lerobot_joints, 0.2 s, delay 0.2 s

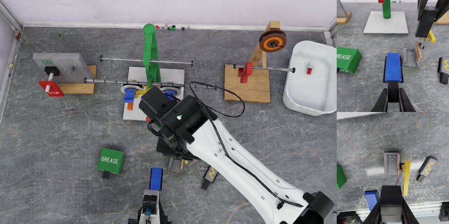R joints 45 119 112 -84 -1 55, 274 -21 148, -2 0 -100, -16 -99 0, 22. L joints -88 91 47 -36 -59 -82, 154 41 98, 86 -4 -52, -4 -100 2, 16. Camera 142 2 817, 33 1 -94, 3 -100 0
{"right_j1.pos": 45.5, "right_j2.pos": 119.1, "right_j3.pos": 111.9, "right_j4.pos": -83.8, "right_j5.pos": -0.9, "right_j6.pos": 54.9, "right_grip.pos": 24, "left_j1.pos": -88.3, "left_j2.pos": 91.4, "left_j3.pos": 47.1, "left_j4.pos": -36.5, "left_j5.pos": -58.8, "left_j6.pos": -81.5, "left_grip.pos": 17}

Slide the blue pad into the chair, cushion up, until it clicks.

{"right_j1.pos": 45.1, "right_j2.pos": 122.5, "right_j3.pos": 110.3, "right_j4.pos": -84.7, "right_j5.pos": -1.8, "right_j6.pos": 54.8, "right_grip.pos": 12, "left_j1.pos": -90.7, "left_j2.pos": 99.5, "left_j3.pos": 47.3, "left_j4.pos": -21.6, "left_j5.pos": -55.9, "left_j6.pos": -70.9, "left_grip.pos": 0}
